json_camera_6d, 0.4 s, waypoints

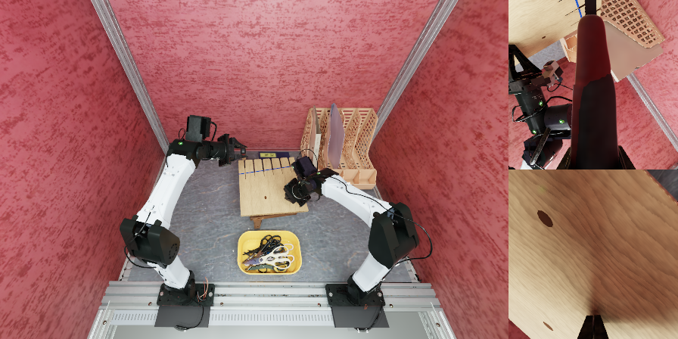R 140 119 872, -37 38 85, 61 79 -9, 0. L -35 -62 734, 81 1 58, -8 -99 12, 31. Camera 885, 0 -63 -77
{"right": {"position": [0.140, 0.119, 0.872], "rotation": [0.706, -0.481, 0.520, 0.606, 0.790, -0.092], "gripper": 0.000}, "left": {"position": [-0.035, -0.062, 0.734], "rotation": [-0.579, 0.144, 0.803, -0.078, -0.990, 0.121], "gripper": 0.031}}

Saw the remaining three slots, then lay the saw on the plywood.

{"right": {"position": [0.141, 0.129, 0.879], "rotation": [0.711, -0.460, 0.532, 0.607, 0.784, -0.133], "gripper": 0.000}, "left": {"position": [-0.034, -0.052, 0.725], "rotation": [-0.589, 0.182, 0.787, -0.083, -0.983, 0.165], "gripper": 0.000}}
